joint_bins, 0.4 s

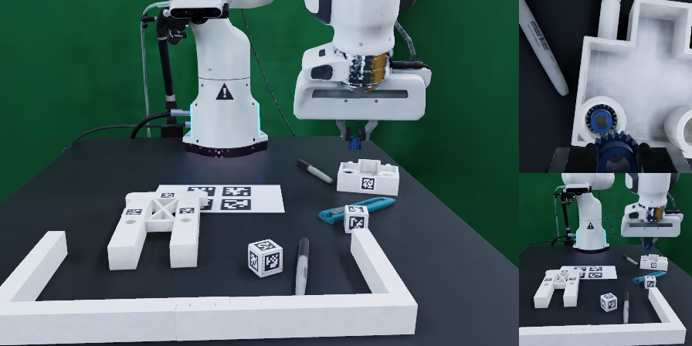R joints 27 7 4 -153 23 143 67, 291 206 102, -35 9 -93, 21 98 2, 14. Camera 1059 -27 279, -95 9 -30, 10 100 1

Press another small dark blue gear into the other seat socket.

133 148 134 141 139 141 138 29
